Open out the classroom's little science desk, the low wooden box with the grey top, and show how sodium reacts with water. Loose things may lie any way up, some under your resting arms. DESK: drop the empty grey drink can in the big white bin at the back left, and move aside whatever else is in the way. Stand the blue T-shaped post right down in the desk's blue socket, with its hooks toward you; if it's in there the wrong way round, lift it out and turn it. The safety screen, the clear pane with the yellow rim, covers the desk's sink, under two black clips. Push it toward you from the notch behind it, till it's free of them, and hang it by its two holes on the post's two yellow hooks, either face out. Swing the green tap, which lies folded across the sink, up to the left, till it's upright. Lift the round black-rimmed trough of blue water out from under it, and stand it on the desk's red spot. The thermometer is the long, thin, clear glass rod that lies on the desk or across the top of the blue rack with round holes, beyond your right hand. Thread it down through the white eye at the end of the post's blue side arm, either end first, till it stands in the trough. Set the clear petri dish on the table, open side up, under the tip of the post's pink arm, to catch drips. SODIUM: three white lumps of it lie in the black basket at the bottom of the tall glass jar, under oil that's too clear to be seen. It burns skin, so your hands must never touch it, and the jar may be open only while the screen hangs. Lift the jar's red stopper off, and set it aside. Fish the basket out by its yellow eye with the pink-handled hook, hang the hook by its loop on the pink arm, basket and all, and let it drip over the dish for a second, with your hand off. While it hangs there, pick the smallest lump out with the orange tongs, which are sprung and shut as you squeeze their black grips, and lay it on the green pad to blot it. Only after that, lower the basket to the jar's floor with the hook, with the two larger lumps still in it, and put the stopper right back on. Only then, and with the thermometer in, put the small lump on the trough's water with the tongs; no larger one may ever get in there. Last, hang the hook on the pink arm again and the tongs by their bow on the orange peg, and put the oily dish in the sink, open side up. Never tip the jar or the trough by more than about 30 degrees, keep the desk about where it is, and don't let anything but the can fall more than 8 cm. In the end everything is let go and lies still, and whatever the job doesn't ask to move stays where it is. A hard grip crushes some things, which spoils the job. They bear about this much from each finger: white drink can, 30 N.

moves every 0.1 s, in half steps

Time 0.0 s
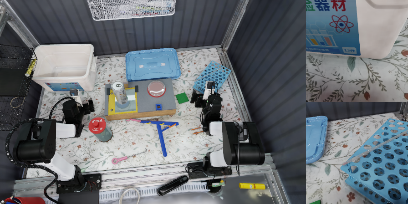C563 R557704372500536593600508498093 L393716366484547587599505516094

L521498484489502487494
L541496467478506476494
L558472458475508466500
L569450459479510460500
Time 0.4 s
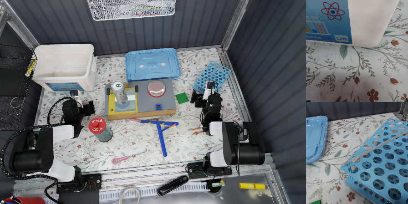C563 R557704372500536593600508498093 L398714362490555583599497514088

L575434464481510458500
L577430464479510458500
L577420464485508465500
L575412462488506471500
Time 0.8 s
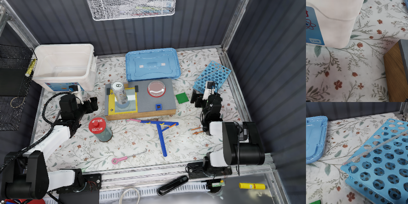C563 R557704372500536593600508498093 L409700358505559581598480509088

L576412456499504490500
L574410456507502507500
L566426453510498521500
L552434458512492527500
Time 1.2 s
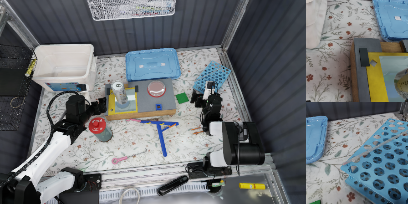C563 R557704372500536593600508498093 L426688351511556582598482499088

L522452472510486525500
L520454474506480525500
L528452474502476522500
L520456482503478518500
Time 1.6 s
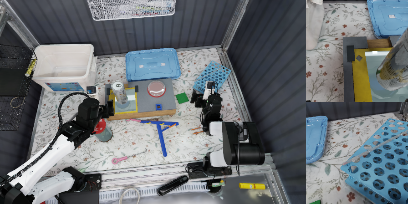C563 R557704372500536593600508498093 L436682346504555584600493500088

L525460486499478516500
L521470490493474515500
L533464491493476513500
L519470491495480510500
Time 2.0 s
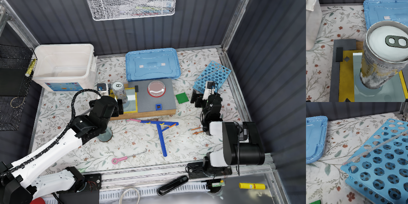C563 R557704372500536593600508498093 L445676345497557582600498504088

L502478494497482508500
L500482496500486506500
L510480503500490504500
L514478503502494504500
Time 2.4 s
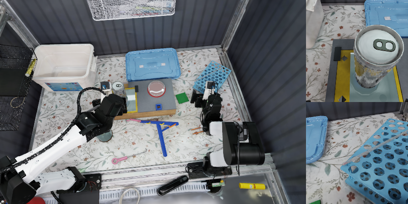C563 R557704372500536593600508498093 L448674345494558581600499508088

L510478503502494502500
L506480502502494502500
L504482502502494502500
L506482504502496504500
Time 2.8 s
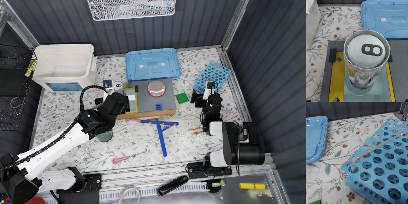C563 R557704372500536593600508498093 L451673346495558581600498508088

L506484502502496504500
L504482502502496504500
L498486502502494504500
L494488502504494504500
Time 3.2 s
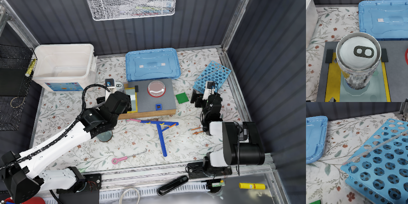C563 R557704372500536593600508498093 L452672346495558581600498507088

L492490499504494504500
L492490499504494504500
L490490501502494504500
L490490501502494504500
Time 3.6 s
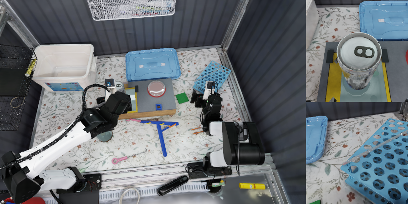C563 R557704372500536593600508498093 L452671346494558581600499508088

L492492501
L494494500
L496498500
hold
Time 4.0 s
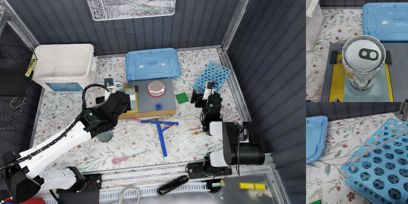C563 R557704372500536593600508498093 L451671346492557582599500510088

hold
hold
hold
L512510525504504496500
L520522550506506495500
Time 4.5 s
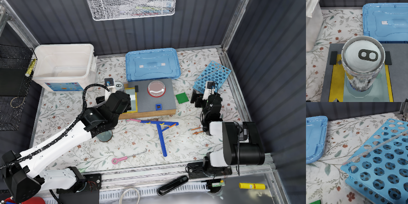C563 R557704372500536593600508498093 L452671347492557582599500510088

L521536564506506495500
L515544561502506496500
L511538543500508496500
L507532535500508496500
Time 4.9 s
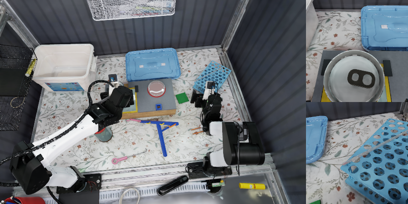C563 R557704372500536593600508498093 L453676356492556583599499511088

L506528531500508498500
L504530528500506498500
L502530522498506500500
L501528516498506500500
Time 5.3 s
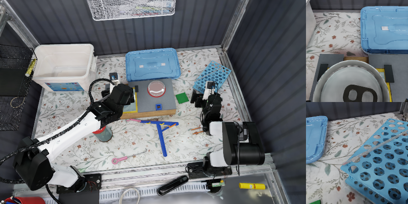C563 R557704372500536593600508498093 L453679360491555583599499511088

L499526514498506500500
L497528512496506500500
L497530512496504500500
L497530512496504500500
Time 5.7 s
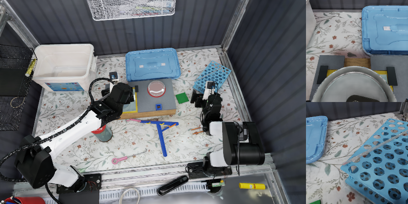C563 R557704372500536593600508498093 L452680362491556582599499512088

L499526508496504500500
L502520504498506500500
L502516502498506500500
L502514502498506500500
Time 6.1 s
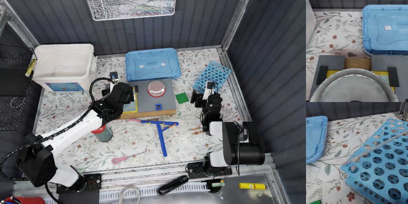C563 R557704372500536593600508498093 L452681362490556582599500512088

L502516500498506500500
L502516500498506500500
L500514500
L502506502
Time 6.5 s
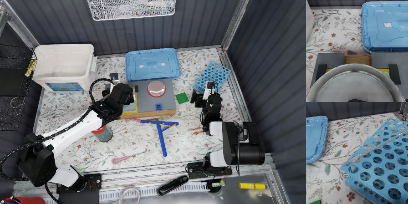C563 R557704372500536593600508498093 L452683362492557582600500510088

L502500502500502498495
L502498500500500498495
L500500500500500500495
L498500500500500500495
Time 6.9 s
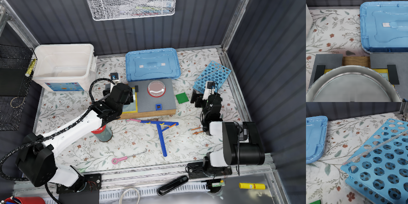C563 R557704372500536593600508498093 L452683362493557582600500509082

L498500500500500500495
L498500500500500500495
L500500500500500500495
L500500498500500500495
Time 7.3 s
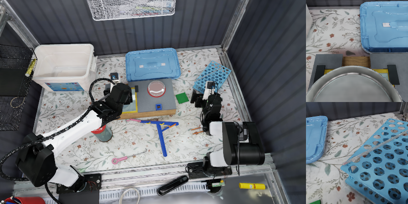C563 R557704372500536593600508498093 L452683362493557582600500509074

L500500498500500500495
L500500500500500500495
L500498500500500500495
L500498500500500500495
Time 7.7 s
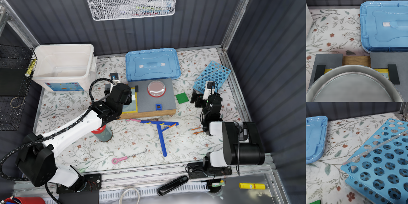C563 R557704372500536593600508498093 L452684362493557582600500509067

L500498500500500500495
L500498500500500500495
L500498500500500500495
L500498500500500500495
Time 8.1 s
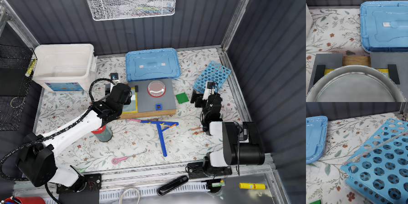C563 R557704372500536593600508498093 L452684362493557582600500509060

L500498500500500500495
L500498500500500500495
L500498500500500500495
L500498500500500500495
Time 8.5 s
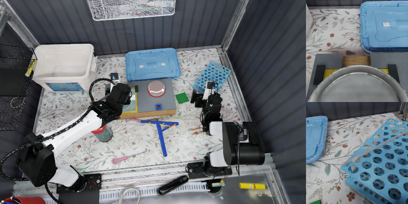C563 R557704372500536593600508498093 L452684362493557582600500509057

L500498500500500500495
L500498500500500500508
hold
hold
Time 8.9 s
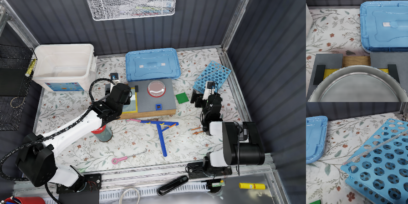C563 R557704372500536593600508498093 L452684362493557582600500509056

hold
L498480498498502500500
L498460494494504502500
L485436511497508492500
L472418526503510482500
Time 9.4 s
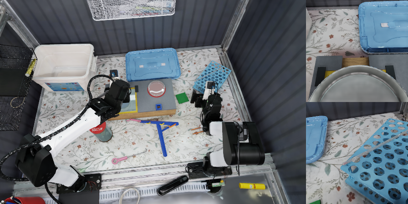C563 R557704372500536593600508498093 L451679364495559581600499507056

L442414542506510474500
L430412549508512471500
L436418547508512473500
L449426540508514475500
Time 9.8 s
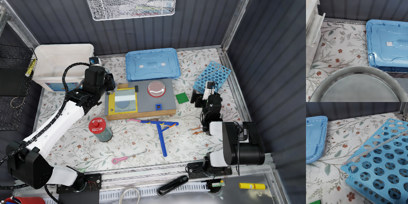C563 R557704372500536593600508498093 L436669372501557582599486509056

L461432533508516477500
L461436531508514479500
L455436534510512481500
L455440536509510483500
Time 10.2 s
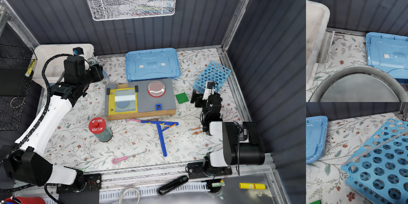C563 R557704372500536593600508498093 L426660378508554584597475507056

L476460528505510486500
L474474530502510494500
L465484533500510498500
L444478542500506502500
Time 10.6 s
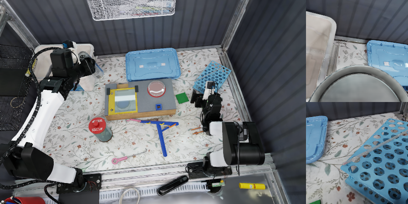C563 R557704372500536593600508498093 L418655383510553584596472506056

L453480534
L455484533501506510500
L453494532499508516500
L438494541498506520500
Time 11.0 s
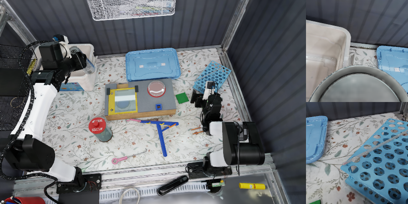C563 R557704372500536593600508498093 L408653388507554584597477507056

L443498536499504518500
L445500536498504522500
L447500538498506526500
L434498547500504530500
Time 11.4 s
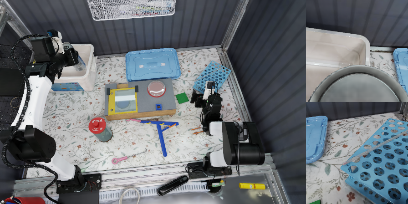C563 R557704372500536593600508498093 L397654394501556583599487507056

L445502536500502524500
L451510534500500520500
L459512533503500518500
L457508539507498517500
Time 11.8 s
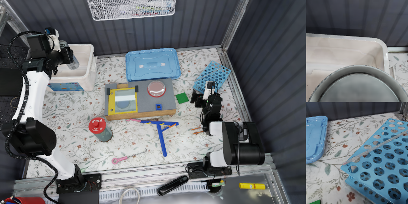C563 R557704372500536593600508498093 L390657398496558581600496507056

L463504533507498513500
L476502528509498509500
L488498521510500505500
L495498518510500503500
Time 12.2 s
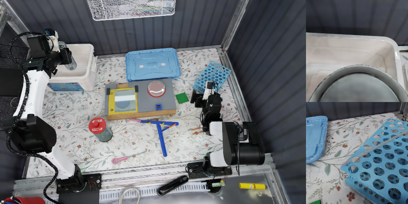C563 R557704372500536593600508498093 L387659400494558581600500508056

L495508516508500503500
L495516512504498500500
L495518510
L495514512
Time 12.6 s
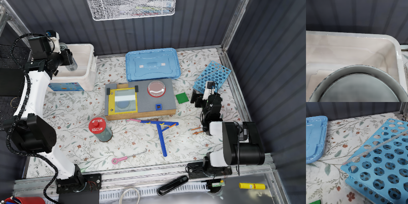C563 R557704372500536593600508498093 L387662400494559580600500508056

L495514510
L495504512506498500500
L495496512508498501500
L495492512508498501500
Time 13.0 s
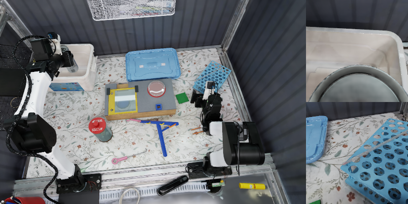C563 R557704372500536593600508498093 L387664400494560580600500508056

L495492512508498501500
L495492510508498501500
L495492510508498501500
L495494508506498500500
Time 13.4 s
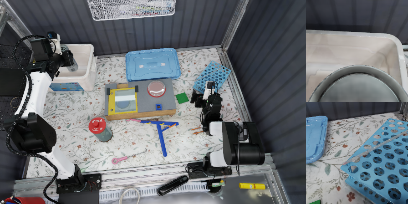C563 R557704372500536593600508498093 L386664401494558581600500508056

L496496506
L498498504502498500524
L498500502500500500524
L500502500500500498514
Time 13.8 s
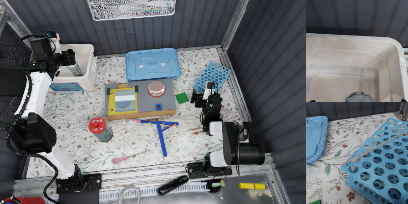C563 R557704372500536593600508498093 L386663401493557582600500508079

L500504498
L502504498
L502504498
hold
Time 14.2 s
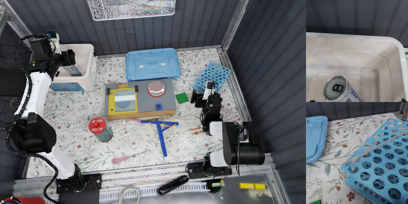C563 R557704372500536593600508498093 L386663401493557582600500509080

hold
hold
hold
hold
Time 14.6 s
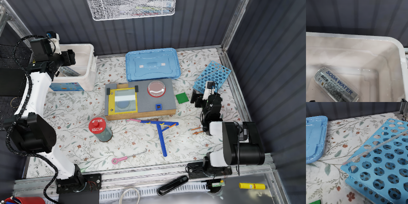C563 R557704372500536593600508498093 L386663401493557582600500509080

hold
hold
L504484476494500500500
L508468454490500497500
L526448430491504493500
